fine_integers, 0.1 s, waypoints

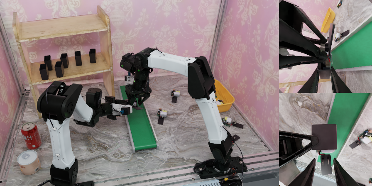R 305 -8 148, 3 18 -98, 27 -95 -17, 46. L 339 33 123, 46 -86 -24, -43 3 -90, 28. Camera -587 152 852, 80 -16 -58, -20 -98 0
30457,-782,14826,-29346,-4057,-874,4608,33851,3315,12264,-10082,21978,-18924,2785

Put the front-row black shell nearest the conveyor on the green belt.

30457,-782,14826,-29315,-3982,-754,3367,33805,3274,12259,-10044,21852,-18949,2154
